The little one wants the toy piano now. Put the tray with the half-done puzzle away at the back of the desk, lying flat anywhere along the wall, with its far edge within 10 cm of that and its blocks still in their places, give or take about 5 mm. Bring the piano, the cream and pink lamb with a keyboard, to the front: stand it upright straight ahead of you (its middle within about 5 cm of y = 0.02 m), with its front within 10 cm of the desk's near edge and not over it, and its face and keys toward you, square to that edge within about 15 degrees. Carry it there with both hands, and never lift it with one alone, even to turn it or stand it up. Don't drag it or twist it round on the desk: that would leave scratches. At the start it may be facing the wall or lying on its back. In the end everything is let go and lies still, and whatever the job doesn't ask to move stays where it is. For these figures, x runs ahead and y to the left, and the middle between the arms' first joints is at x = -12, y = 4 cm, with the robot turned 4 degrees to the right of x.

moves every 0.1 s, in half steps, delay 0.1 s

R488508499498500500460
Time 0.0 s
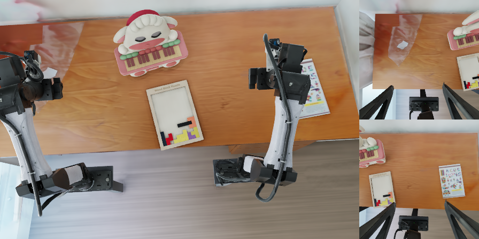C575 R571740347495588547600502508092 L395740337498589546600499507092

R476516496496500500460
R450534495492498497460
R428546495490498495478
R404560491485500491490
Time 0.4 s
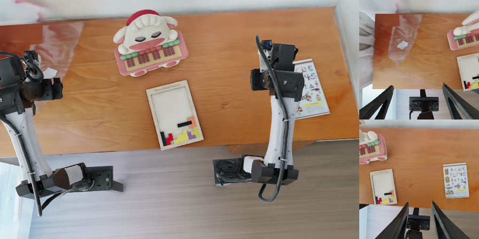C575 R565745346493590542599502512036 L395740337498589546600499507092

R395570489479502488500
R388580492475506486500
R388590498471508486500
R386594496469508484500
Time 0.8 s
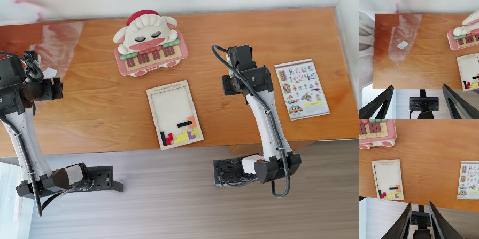C575 R545757344495596528598499521031 L395740337498589546600499507092

R384590492471506484500
R381586488477506486500
R377580487481506489500
R371570487488506493500
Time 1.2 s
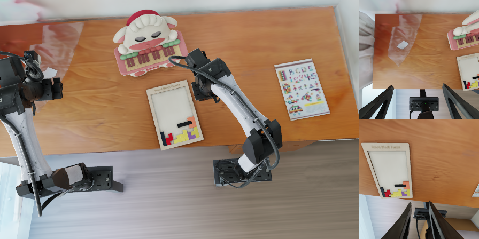C575 R524775340504600507596494526031 L395740337498589546600499507092

R365568487492506497500
R359566480496506500500
R357566478498508502500
R361564474500508504500
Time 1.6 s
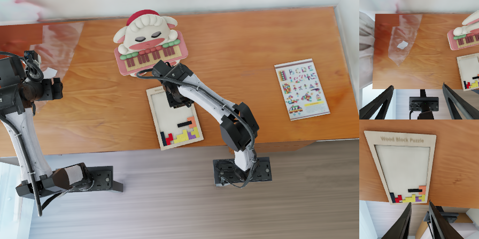C575 R503789337510599501595490528031 L395740337498589546600499507092

R367560475500508506500
R387552480502508506500
R403544483502508506500
R432534491502508504500
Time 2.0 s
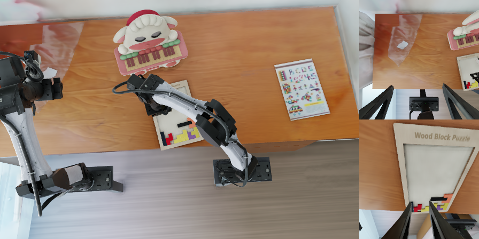C575 R484800332510599499595490529031 L395740337498589546600499507092

R450526495502508504500
R468512498502506504500
R474502500504504506500
R478496500504502506500
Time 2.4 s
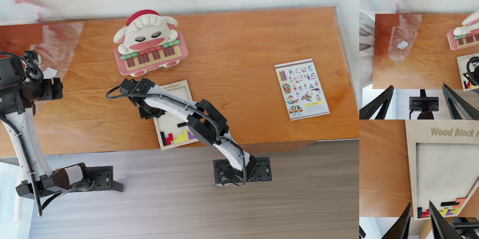C575 R479805331511599499596490526031 L395740337498589546600499507092

R480496501502502506500
R482496499
R480496499
R484498499
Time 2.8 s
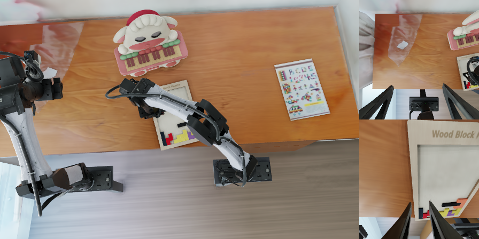C575 R478805332509600499596491525031 L395740337498589546600499507092

R488500497
R496502498
hold
hold
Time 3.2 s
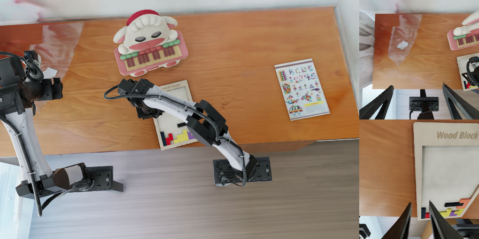C575 R477805331508600500597492525031 L395740337498589546600499507092

hold
R500506500
R500510500
R502522496
R507536490
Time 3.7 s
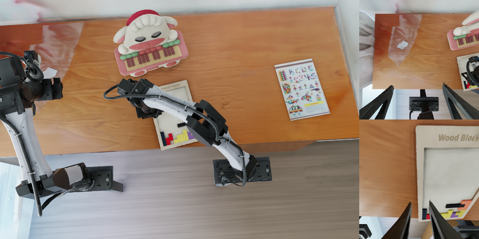C575 R475805332506600501597494525031 L395740337498589546600499507092

R513546485498498494500
R521552481497498490500
R521548485497498492500
R521542489497500492500
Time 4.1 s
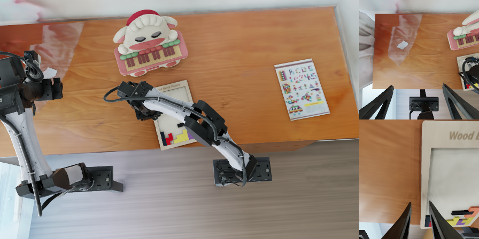C575 R474810331505600502597495525031 L395740337498589546600499507092

R521536489497500492500
R521532491497500492500
R521528491497500492500
R521530489497500492500
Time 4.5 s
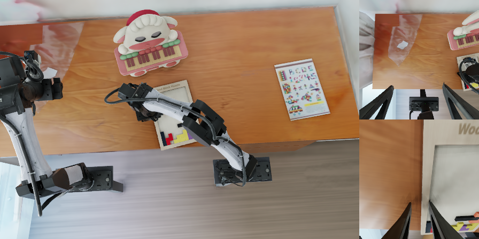C575 R474813331505600502597495525031 L395740337498589546600499507092

R521530491497500492500
R523530490497500492500
R521530489497500492500
R523530490497500492500
R523528490497500492500
R523530490497500492500
R523530490497500492500
R523530490497500492500
R523528490497500492500
R523530490497500492500
R523530490497500492500
R523530490497500492500
R523530490497500492500
R523524490497500492500
R523518490497500492500
R523502492497500492500
R521486491497500492500
R518494495497500492500
R512502503
R508514505
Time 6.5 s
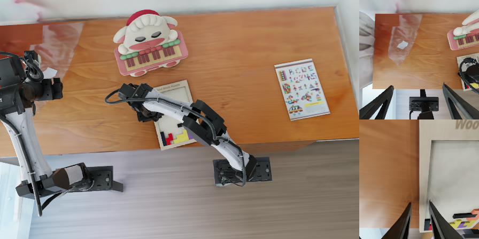C575 R475812331507600501596493525031 L395741337498589546600499507092

R510524505
R512526503
R514526501
R518526499
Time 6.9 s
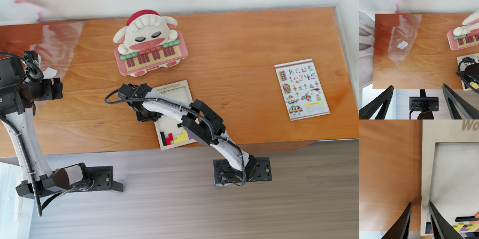C575 R475814331506600501597494525031 L395741337498589546600499507092

R518528499
R518528499
R518528497
R520528497
R520528497498500494500
R520528497498500494500
R520528497498500494500
R520528497498500494500
R520528497496500494500
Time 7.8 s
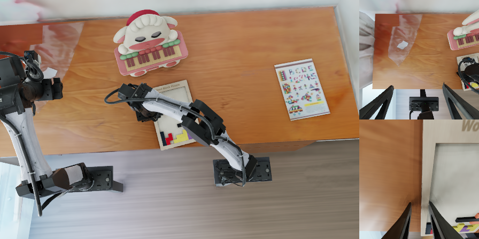C575 R474814331506600501597494525031 L395741337498589546600499507092

R522528498496500494500
R522528498496500494500
R522528496496500494500
R522528496496500494500
R522528498496500494500
R522522498496500494500
R522516496496500494500
R520502497496500494500
R520486497496500494500
R518490499498500494500
R512496503
R508506507
R508514507
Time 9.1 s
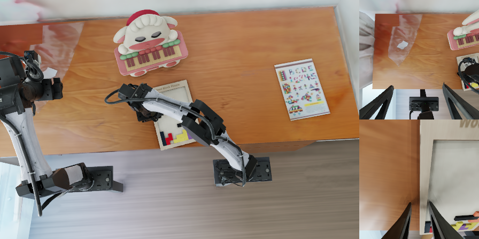C575 R475814331507600501596493525031 L395741337498589546600499507092

R512518505
R512522503
R514526503
R514528503
R516528501
